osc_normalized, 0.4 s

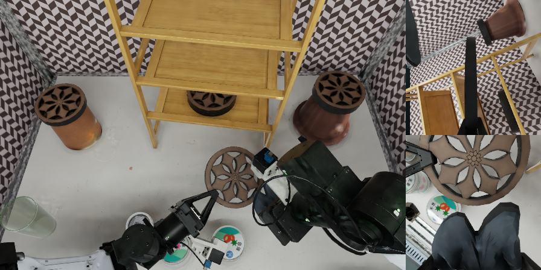R 172 -144 269, 29 26 -92, 66 -75 0, 73. L 214 -20 211, 66 -75 4, 34 25 -91, 9. Camera 2 -8 830, 51 1 -86, 1 -100 -1

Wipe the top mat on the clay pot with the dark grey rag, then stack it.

[0.000, 0.000, 0.000, -0.002, -0.003, 0.008, 0.32, -0.002, -0.001, 0.004, 0.000, 0.000, 0.000, 1.00]
